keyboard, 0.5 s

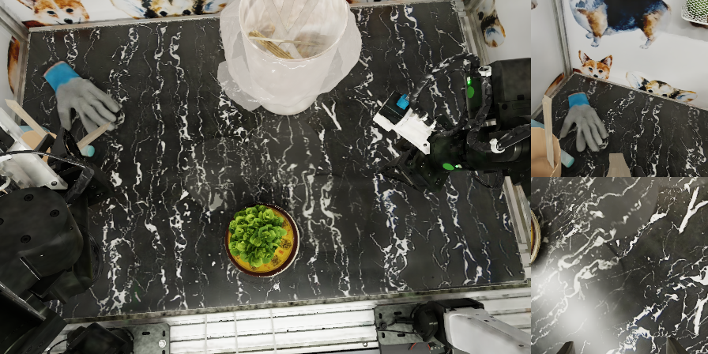R 215 552 170, -43 88 18, 57 11 82, 54. L -263 401 146, -32 31 90, 93 -9 36, 19. Camera 746, -1 97 24, 100 1 0

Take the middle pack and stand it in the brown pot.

R> f2 s1 k1 L> a41 r15 k4 q20 j1 x19
